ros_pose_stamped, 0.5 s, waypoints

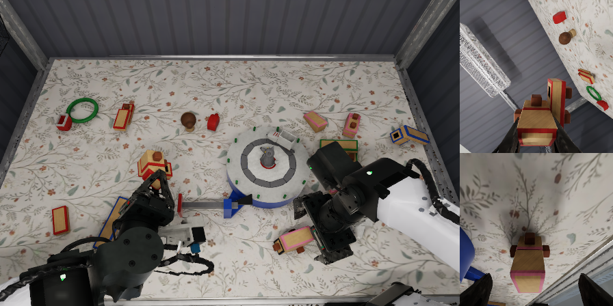R 159 -176 70, -10 23 -97, -94 -34 2, 89. L 227 124 214, 97 -11 -23, -12 57 -81, 31. Camera 3 4 709, 49 -2 -87, -1 -100 2
right_pose: {position: {x: 0.1589, y: -0.1755, z: 0.0703}, orientation: {x: -0.810, y: 0.572, z: 0.109, w: 0.066}}
right_gripper: {position: 0.0892}
left_pose: {position: {x: 0.2266, y: 0.1242, z: 0.2141}, orientation: {x: -0.331, y: 0.710, z: -0.326, w: 0.530}}
left_gripper: {position: 0.0307}

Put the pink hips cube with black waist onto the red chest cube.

right_pose: {position: {x: 0.1613, y: -0.1602, z: 0.0218}, orientation: {x: -0.805, y: 0.579, z: 0.103, w: 0.078}}
right_gripper: {position: 0.0896}
left_pose: {position: {x: 0.2266, y: 0.1242, z: 0.2141}, orientation: {x: -0.331, y: 0.710, z: -0.325, w: 0.530}}
left_gripper: {position: 0.0000}
